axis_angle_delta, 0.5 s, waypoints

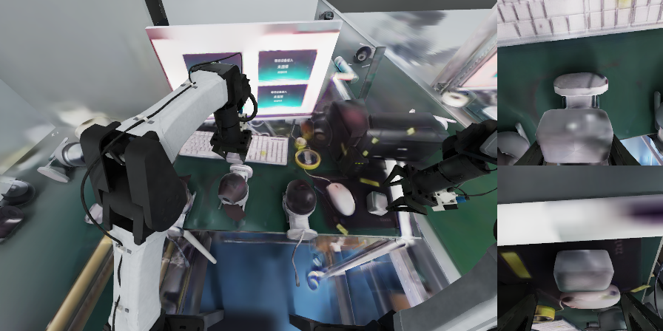R 334 -383 51, 9 32 -94, -95 30 1, 83. L 421 75 116, 3 -5 -100, -20 -98 4, 54. Camera 72 7 521, 61 5 -79, 4 -100 -3

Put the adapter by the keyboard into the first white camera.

right position: 0.0 0.0 0.1; rotation: -0.06 -0.03 1.00 0.5; gripper: 8.2
left position: -0.8 -0.6 -1.5; rotation: 0.90 -0.31 0.29 2.1; gripper: 1.2
